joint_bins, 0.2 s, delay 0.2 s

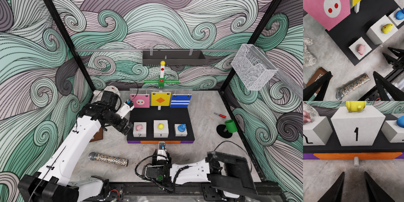R joints 80 109 51 -15 58 72, 195 8 45, 87 2 -49, 1 -100 -3, 48. L joints -13 76 75 -65 11 24, 285 199 213, 34 -29 -89, -64 -77 0, 96. Camera -55 59 792, 65 0 -76, 0 -100 0

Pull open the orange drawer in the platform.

124 130 127 136 126 121 123 128 128 128 128 128 128 254
